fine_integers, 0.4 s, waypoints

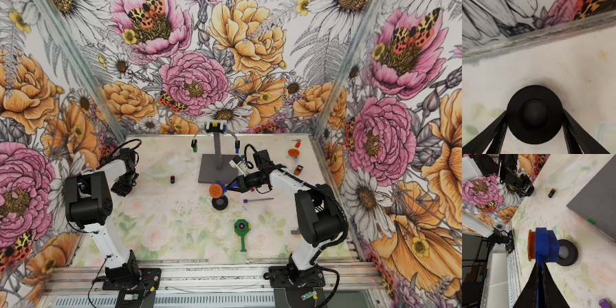R 306 -58 138, -1 88 -48, 61 -38 -70, 7. L 374 445 36, 10 47 -88, 97 -24 -2, 75. Camera -140 -58 887, 64 -1 -77, -1 -100 0
30613,-5772,13838,-19800,-6804,-3970,733,37359,44513,3600,-21906,-16973,-5322,7512

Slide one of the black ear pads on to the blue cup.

30613,-5772,13838,-19804,-6798,-3956,0,35051,36385,7973,-27337,-10417,-7273,3490
